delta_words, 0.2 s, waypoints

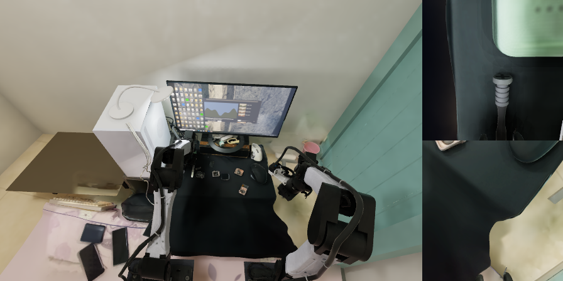R 295 776 344, -15 97 20, 79 0 61, 12. L -151 903 570, -17 96 22, 98 19 -9, 15. Camera 930, -1 78 63, 100 1 0

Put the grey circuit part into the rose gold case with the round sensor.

R right 0 tipaway 0 close 1 L right 1 up 56 away 11 tipaway 3 cw 1 close 1
